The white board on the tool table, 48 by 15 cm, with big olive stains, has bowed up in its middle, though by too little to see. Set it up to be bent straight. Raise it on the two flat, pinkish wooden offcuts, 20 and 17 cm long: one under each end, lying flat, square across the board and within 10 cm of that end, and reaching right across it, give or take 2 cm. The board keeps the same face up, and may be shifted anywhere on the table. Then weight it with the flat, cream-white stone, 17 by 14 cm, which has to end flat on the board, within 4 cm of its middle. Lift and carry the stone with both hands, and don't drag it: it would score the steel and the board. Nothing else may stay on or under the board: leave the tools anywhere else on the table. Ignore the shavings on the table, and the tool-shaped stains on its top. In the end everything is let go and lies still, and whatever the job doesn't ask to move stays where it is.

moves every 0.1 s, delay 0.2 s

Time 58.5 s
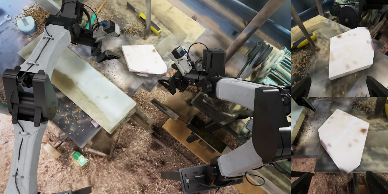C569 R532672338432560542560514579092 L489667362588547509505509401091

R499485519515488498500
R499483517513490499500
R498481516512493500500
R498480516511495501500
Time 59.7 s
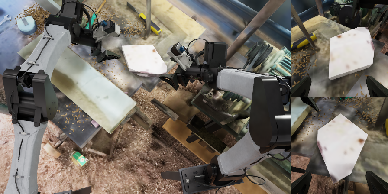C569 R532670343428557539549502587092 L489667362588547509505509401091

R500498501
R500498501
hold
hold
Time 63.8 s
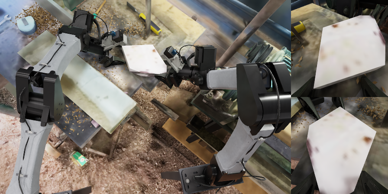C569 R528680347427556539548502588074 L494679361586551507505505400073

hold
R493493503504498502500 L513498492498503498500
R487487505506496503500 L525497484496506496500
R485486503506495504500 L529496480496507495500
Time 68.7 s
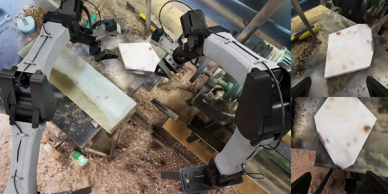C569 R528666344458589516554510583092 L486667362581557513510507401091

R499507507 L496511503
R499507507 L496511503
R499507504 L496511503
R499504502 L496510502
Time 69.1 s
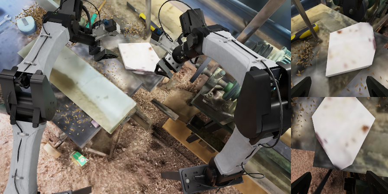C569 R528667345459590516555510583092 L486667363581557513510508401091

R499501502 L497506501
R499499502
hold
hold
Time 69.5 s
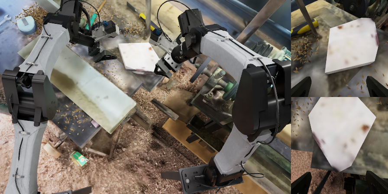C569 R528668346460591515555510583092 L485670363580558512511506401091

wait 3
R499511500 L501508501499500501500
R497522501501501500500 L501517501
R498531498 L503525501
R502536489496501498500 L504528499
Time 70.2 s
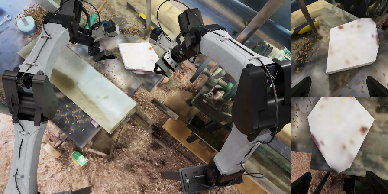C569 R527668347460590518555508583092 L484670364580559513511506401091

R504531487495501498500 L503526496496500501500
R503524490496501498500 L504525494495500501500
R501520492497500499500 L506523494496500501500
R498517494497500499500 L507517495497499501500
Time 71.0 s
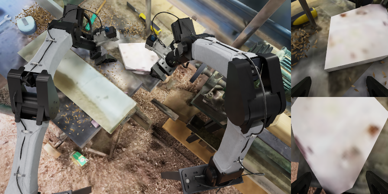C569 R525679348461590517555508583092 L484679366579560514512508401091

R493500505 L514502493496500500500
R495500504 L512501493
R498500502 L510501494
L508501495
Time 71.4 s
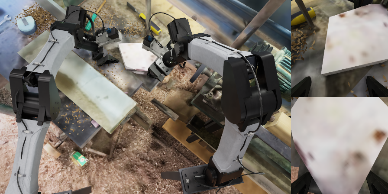C569 R523680349461590517555509583092 L486680365579560514512507401091

R501501499 L507501495
R501501499 L507501495
R502501499 L507501495
R501501499 L507501495
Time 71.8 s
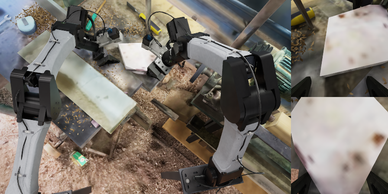C569 R523680349461590517555508583092 L487680365579560513512507401091

R501501499 L506500495
L504500496
L502500498
hold
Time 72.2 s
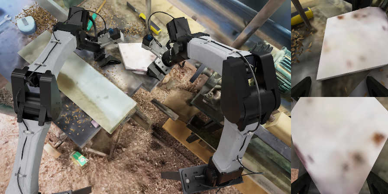C569 R523680349461590517555509583092 L488680364580559512512504401091

L498499502
L498499502
L498499502
L498499502
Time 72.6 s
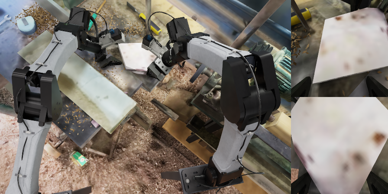C569 R523680349461591517555509583092 L489680363580559512512504401091

L498499502
L498499502
L498499502
L499499502
R501500500500500500486 L499498502501500500479
R500500500500500500486 L499498502502500500479
R500500499500500500493 L499498502502500500489
L499499502
hold
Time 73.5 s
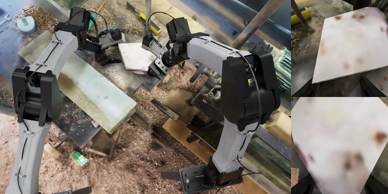C569 R523680349461591516555509583079 L489680363579560512512504401071

hold
R490494506503498504500 L512497493499502497500
R481489512507496507500 L525495485497505495500
R479488514507496508500 L527495481496505495500
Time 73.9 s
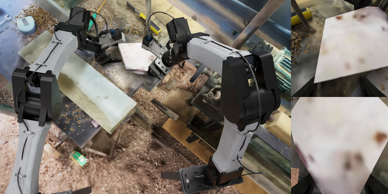C569 R523680349461591516555509583079 L489680364579560513512505401070

R476484513507495509500 L529494479495506494500
R471480515509494511500 L535493474493508492500
R472480514508494511500 L535494474493509491500
R473481512507495511500 L535493475493509491500
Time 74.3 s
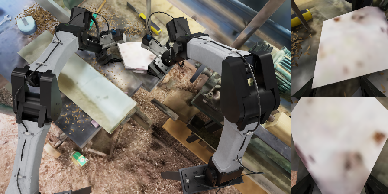C569 R522680350460590518555507583079 L489680364578561514512507401070

R471475510507494512490 L535482480497509489489
R469469508507493514490 L535471486501510487489
R467458505508493516491 L535455487504510485493
R467446502508493519490 L535440489506510483500
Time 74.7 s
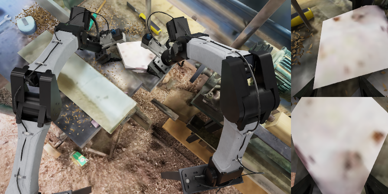C569 R522680351460589520554506584079 L489680365577561515513509401064

R465435495509490521490 L531428483507508482492
R465436495509490521490 L531430481506508483493
R464437495509490521490 L531434480502509483500
R464431490510488522490 L530431476502508482500
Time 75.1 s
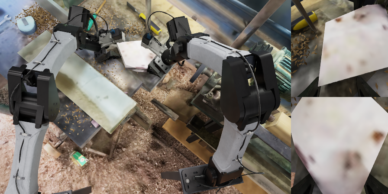C569 R522679351459589520554506584078 L488677366577560520514515402057

R461431479509484522490 L525435464501505481500
R461435480509484521490 L525441464499506482500
R462439485509485520490 L527448470497508483500
R459438481510483520490 L522452467497506484500
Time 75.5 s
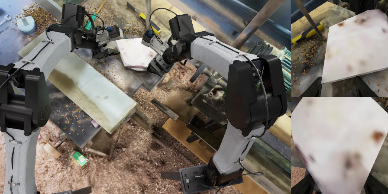C569 R521673349455587521552507585078 L487668363578557526517521404055

R460443481509483519490 L523461468496507484500
R460443481509484519490 L523461468495507485500
R459444477510482519495 L513466466497502487500
R467457471507482514500 L496480459496496489500
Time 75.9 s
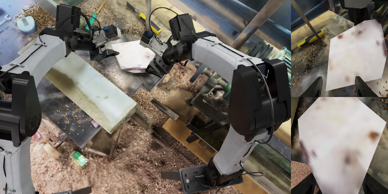C569 R517668346449584519546509588071 L488660358580552528519522404055

R475474469504483508500 L488488460493493491500
R500500500500500500500 L500500500500500500500
R500500500500500500500 L500500500500500500500
L499502503
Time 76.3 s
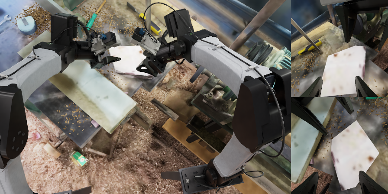C569 R507658341438577516533508594068 L489654348583546532523524406055

L498506494498500498500
L499502494497501497500
L500499495497502497500
L500498495498502497500
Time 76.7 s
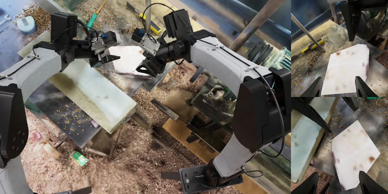C569 R507658341438577516533507594068 L488655350581548534524527407055

L501497495498502497500
R506502501502500504524 L494501500495503501537
R512505502504501507524 L488505505493503504537
R521512499505502510511 L481507519495504509518
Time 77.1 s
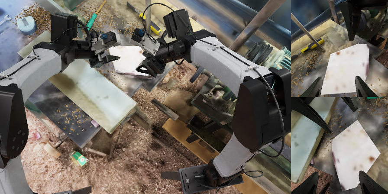C569 R507658341438576517533506594075 L488656349581549533524524406064

R524512495505501512500 L477514526496504511500
R519505493505500511500 L479522523497504511500
R513499492506498511500 L483526520498504512500
R508497493507498511500 L487524517498504511500
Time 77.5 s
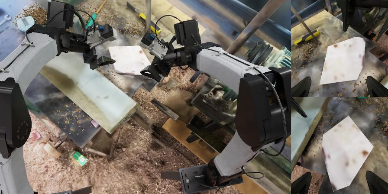C569 R514665344433570524538505592092 L482656351577559524519514403091

R507498493506498510500 L488522516498503510500
R507499492504498509500 L488522514498502509500
R505498492503498507500 L490519512499501507500
R503499492502498506500 L491519510499501506500
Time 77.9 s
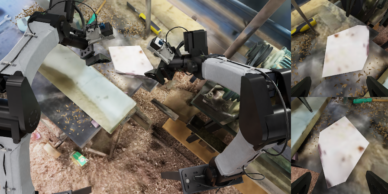C569 R517667345427561529538501592092 L479661354571568517514511402091

R502500492502499505500 L492519508498501506500
R503502493501499505500 L493520508497501506500
R504505493500500505500 L492521507496501506500
R504505493500500505500 L493520507497500505500
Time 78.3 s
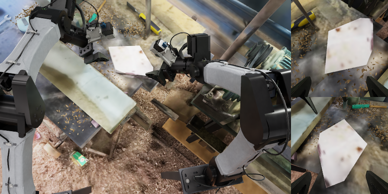C569 R518667345424556532538499593092 L477663356567572516512511401091

R503506492498500504500 L495517506498500504500
R502507491496499503500 L496515504
R502506492496499502500 L497513504
R502506493496499502500 L498513503
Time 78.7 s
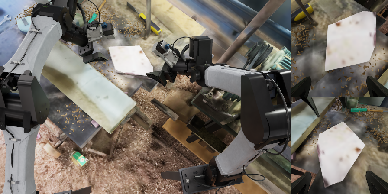C569 R519667345422552534538497592092 L476665357564575514511509401091

R502506493497500501500 L498513502
R501505494497500501500 L498514502
R501504496 L498512501
R500501499 L498507501
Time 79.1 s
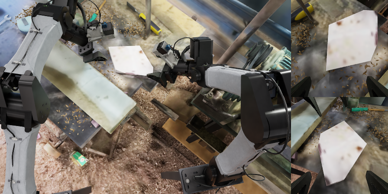C569 R519668344421552533538499593092 L476666358564576514511509401091

L498501501
L499498502
L499498501
hold
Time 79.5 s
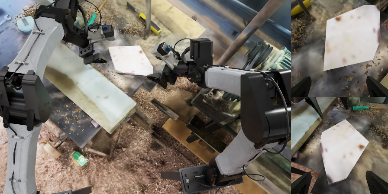C569 R519669343421552532538501593092 L476669358563577512511507401091

hold
hold
R501510500 L500512501499500501500
R501520500500499499500 L499524502497500503500
R502520499 L499524501497500503500
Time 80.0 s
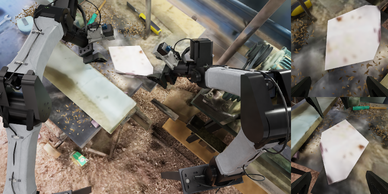C569 R519669343421552532538500593092 L475668358563576513511508401091

R501521499 L501525500498500502492
R501517501 L503519499499500501492
R500516500 L504517497
R499515499 L505518495
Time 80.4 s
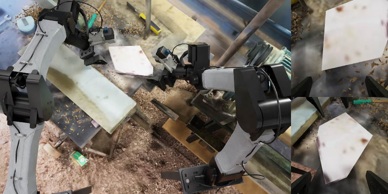C569 R519675343421553532538501592092 L475675359562578512511506401086

R498511501 L507517495
R494507503 L508514495
R492504503 L508513493497500501500
R491500504 L510511493497500501500
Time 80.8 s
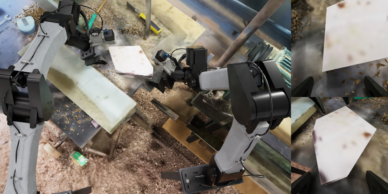C569 R519680343421553532538502592092 L475677360562578513511508401084

R490499505501500499495 L512508493
R488499507501500499495 L514507493
R487499508 L514507492497499500500
R490499509 L512505493497499500500
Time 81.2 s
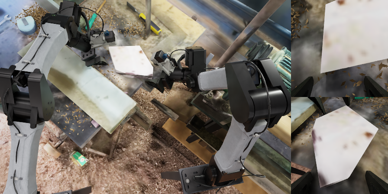C569 R518681343421552531537501593089 L475679360561578513511508401084

R493499509 L509503493497499500500
R495499508 L508499495
R496499508 L508499495
R496499508 L508499495
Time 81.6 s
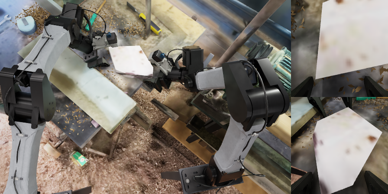C569 R516681344420552531537502593087 L477680359561578512511507401084

R496500508 L508499495
R497499507 L507499495
R499499505 L504499497
R500499503
